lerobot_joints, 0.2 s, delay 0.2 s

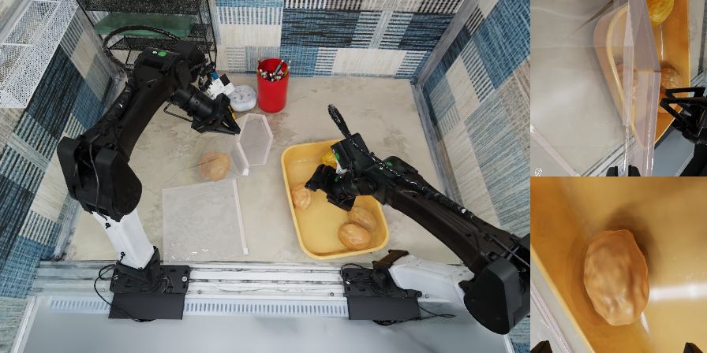R joints 31 68 48 -46 -10 56, 214 -139 122, 24 36 -90, -34 -84 -42, 76. L joints -16 106 104 -79 43 -10, 328 91 235, -8 -69 -72, -14 -71 69, 4. Camera -108 20 832, 46 -1 -89, 1 -100 2
{"right_j1.pos": 31.4, "right_j2.pos": 68.0, "right_j3.pos": 47.8, "right_j4.pos": -45.9, "right_j5.pos": -10.2, "right_j6.pos": 56.5, "right_grip.pos": 81, "left_j1.pos": -16.3, "left_j2.pos": 106.0, "left_j3.pos": 104.4, "left_j4.pos": -78.7, "left_j5.pos": 42.5, "left_j6.pos": -9.8, "left_grip.pos": 4}

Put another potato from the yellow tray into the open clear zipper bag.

{"right_j1.pos": 31.6, "right_j2.pos": 66.5, "right_j3.pos": 44.9, "right_j4.pos": -41.1, "right_j5.pos": -7.3, "right_j6.pos": 57.6, "right_grip.pos": 81, "left_j1.pos": -16.3, "left_j2.pos": 106.0, "left_j3.pos": 104.4, "left_j4.pos": -78.7, "left_j5.pos": 42.5, "left_j6.pos": -9.8, "left_grip.pos": 0}
